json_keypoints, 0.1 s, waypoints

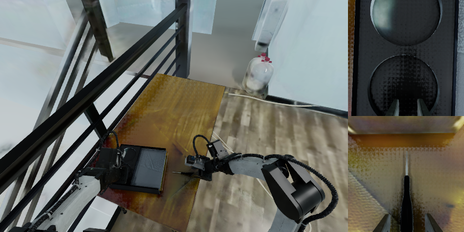R 303 -49 34, 9 67 -74, 99 -13 1, 39. L 273 289 79, 44 -3 -90, -7 -100 0, 21. Camera -48 32 827, 67 2 -74, 1 -100 -1
{"right": {"points": [291.7, -128.7, 123.0, 273.5, -44.8, 34.1, 332.5, -52.5, 34.6]}, "left": {"points": [221.0, 292.4, 187.0, 271.9, 268.6, 79.0, 274.8, 309.1, 79.1]}}

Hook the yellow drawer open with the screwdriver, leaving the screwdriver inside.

{"right": {"points": [291.0, -128.4, 103.6, 274.8, -45.5, 14.2, 328.5, -53.6, 13.3]}, "left": {"points": [220.0, 293.1, 181.9, 268.0, 269.6, 72.6, 270.8, 309.1, 72.6]}}
